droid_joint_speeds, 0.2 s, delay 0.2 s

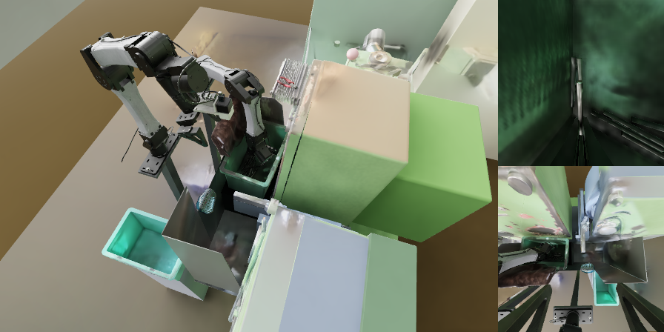R joints -14 77 99 -84 -5 -13, 276 -261 605, 47 -1 -88, -1 -100 1, 92. L joints -30 165 87 -30 -22 -36, 300 110 41, -6 47 -88, 0 -88 -48, 6. Camera 534 -695 1200, -17 50 -85, 95 31 -1

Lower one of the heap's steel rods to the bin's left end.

[0.00, 0.00, 0.00, 0.00, 0.00, 0.00, 0.00, 0.01, 0.02, 0.02, -0.02, 0.01, 0.01, 1.00]
